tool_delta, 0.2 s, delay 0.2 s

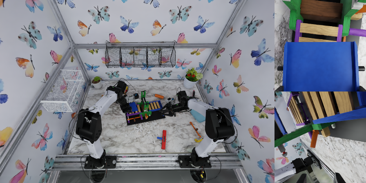R 183 767 424, -86 51 -2, 49 83 -26, 34. L -63 749 457, 38 92 11, 32 -2 -95, 82. Camera 881, 0 78 63, 100 0 0

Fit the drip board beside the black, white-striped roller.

R500500500500500500501 L528493517497509512459
